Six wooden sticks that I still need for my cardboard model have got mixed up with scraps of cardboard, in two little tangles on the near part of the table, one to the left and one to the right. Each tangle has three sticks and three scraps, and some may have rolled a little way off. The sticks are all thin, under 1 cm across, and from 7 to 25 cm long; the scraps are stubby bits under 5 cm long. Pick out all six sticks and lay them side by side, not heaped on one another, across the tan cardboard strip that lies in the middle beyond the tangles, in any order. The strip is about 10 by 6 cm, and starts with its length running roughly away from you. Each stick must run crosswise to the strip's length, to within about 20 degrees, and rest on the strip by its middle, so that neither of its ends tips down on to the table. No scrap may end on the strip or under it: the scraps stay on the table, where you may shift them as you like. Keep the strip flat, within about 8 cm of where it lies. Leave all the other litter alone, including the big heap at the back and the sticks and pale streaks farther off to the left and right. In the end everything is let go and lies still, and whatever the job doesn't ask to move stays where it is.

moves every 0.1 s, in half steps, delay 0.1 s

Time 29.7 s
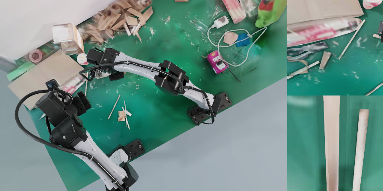C584 R472797310499600500478500597013 L435732272477589540588501548092

R574444511504550506510
R584466518503558503505
R589474520503562503500
R587472521505564504500
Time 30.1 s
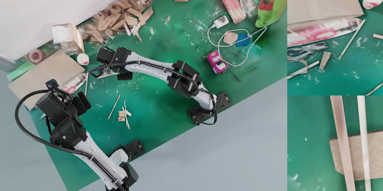C584 R486794310500600500500500600023 L435732272477589540588501548092

R586470519505564504500
R586470519505564504500
R586474519505564504500
R586476519505564504500
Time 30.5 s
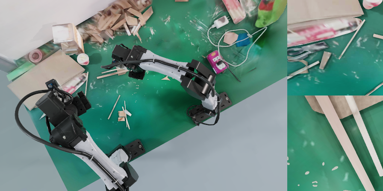C584 R501793311502600499529500596023 L435732272477589540588501548092

R584478518505562504500
R584480518505562504500
R585480516505562504500
R586482514505562504500
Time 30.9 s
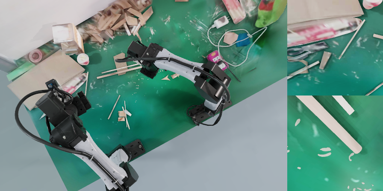C584 R515792312503600498556500583023 L435732272477589540588501548092

R584482514505562504500
R553484513505544504500
R549486513505540504500
R549490509503538503500
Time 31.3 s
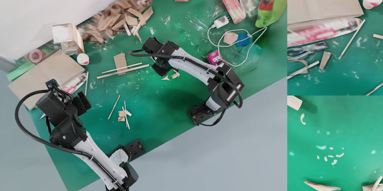C584 R526791313503600498573499568023 L435732272477589540588501548092

R553488509503540503500
R535486509505530504500
R528494506505524504500
R526502505503520503500
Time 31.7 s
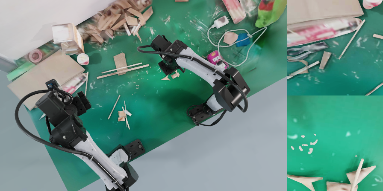C584 R533791313503600498582499557023 L435732272477589540588501548092

R526504505503520503500
R521502507505518504500
R517498506505518504500
R516498507505516504500
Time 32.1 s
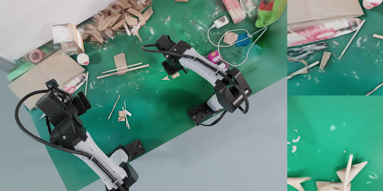C584 R537793313503600497586499551023 L435732272477589540588501548092

R516498507505516504500
R516500507505516502500
R510496507505514502500
R506492507505510502500
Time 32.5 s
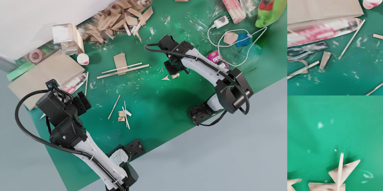C584 R539795313503600496588499547023 L435732272477589540588501548092

R505490509505508502500
R505490509505508502500
R505490509505508502500
R503490508505508504500
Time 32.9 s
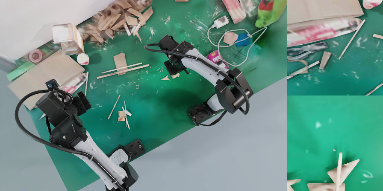C584 R539794313502600497589499546023 L435732272477589540588501548092

R504492506505506502500
R503496503
hold
hold
